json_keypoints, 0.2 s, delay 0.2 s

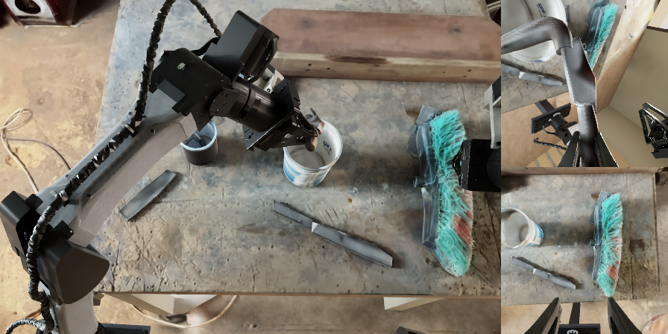R 269 -325 309, 45 -1 -89, -1 -100 1, 46. L 320 -88 278, 0 -75 -66, 29 -63 72, 15. Camera 5 -17 864, 40 2 -92, 5 -100 0
{"right": {"points": [215.2, -323.7, 416.5, 269.3, -291.8, 309.0, 268.8, -357.7, 309.4]}, "left": {"points": [319.9, 1.9, 357.4, 324.6, -99.2, 290.6, 314.5, -76.9, 265.4]}}

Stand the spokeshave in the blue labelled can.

{"right": {"points": [215.3, -323.5, 416.4, 269.3, -291.7, 308.9, 268.8, -357.9, 309.4]}, "left": {"points": [332.7, -8.6, 366.5, 329.2, -113.0, 306.6, 322.8, -102.0, 291.2]}}
